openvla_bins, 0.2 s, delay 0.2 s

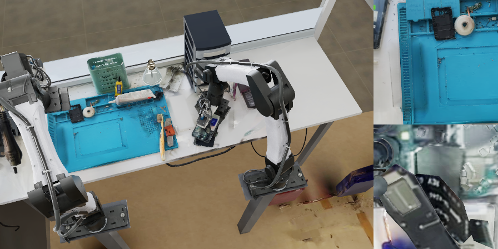R 91 -27 1276, -9 65 75, -89 -39 23, 75. L -396 -57 962, -11 5 99, 98 -17 12, 92. Camera 1106, 0 -51 -86

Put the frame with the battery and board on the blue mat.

122 126 100 122 134 134 179 128 128 128 128 128 128 255
